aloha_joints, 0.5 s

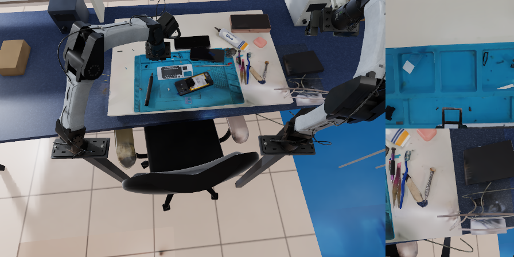R joints -13 78 98 -84 -6 -10, 277 -447 304, 44 0 -90, -2 -100 -2, 92. L joints -41 130 105 -51 -16 -42, 404 108 50, 36 5 -93, 5 -100 -4, 14. Camera -281 -17 815, 40 -2 -91, -2 -100 1
[-0.722, 2.269, 1.841, -0.892, -0.284, -0.725, 0.15, -0.234, 1.362, 1.702, -1.466, -0.110, -0.183, 1.00]

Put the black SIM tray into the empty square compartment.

[-0.714, 2.266, 1.903, -0.900, -0.299, -0.755, 0.09, -0.234, 1.362, 1.702, -1.466, -0.110, -0.183, 1.00]
